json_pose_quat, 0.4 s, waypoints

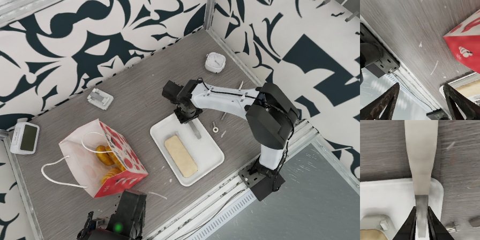R 344 -169 33, 3 -2 -100, -7 -100 2, 20. L 119 183 138, 1 4 -100, 83 -56 -1, 83. Camera 149 -10 747, 27 -17 -95, -55 -83 -1
{"right": {"position": [0.344, -0.169, 0.033], "rotation": [0.008, 0.999, -0.034, 0.013], "gripper": 0.020}, "left": {"position": [0.119, 0.183, 0.138], "rotation": [0.014, -0.883, -0.468, -0.015], "gripper": 0.083}}

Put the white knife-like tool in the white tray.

{"right": {"position": [0.275, -0.146, 0.044], "rotation": [0.004, 1.000, -0.013, -0.001], "gripper": 0.008}, "left": {"rotation": [0.015, -0.883, -0.468, -0.015], "gripper": 0.084}}
